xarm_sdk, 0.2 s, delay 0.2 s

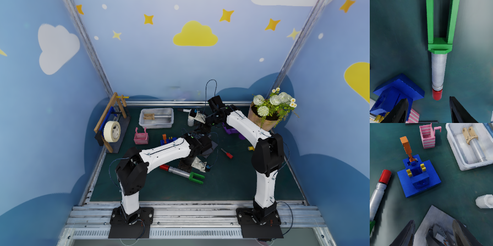R 401 -8 192, 13 69 -71, 98 -19 1, 46. L 216 47 115, 15 12 -98, -94 33 -11, 55. Camera -142 54 870, 65 0 -76, 0 -100 0
right.set_servo_cartesian([400.5, -7.9, 192.4, 179.6, -44.4, 79.6])
right.set_gripper_position(420)
left.set_servo_cartesian([216.4, 47.2, 115.2, -173.8, 9.6, -108.1])
left.set_gripper_position(502)

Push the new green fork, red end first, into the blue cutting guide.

right.set_servo_cartesian([400.2, -8.0, 192.2, 179.7, -44.3, 79.5])
right.set_gripper_position(422)
left.set_servo_cartesian([201.1, 40.9, 93.9, -178.7, 12.6, -109.3])
left.set_gripper_position(511)
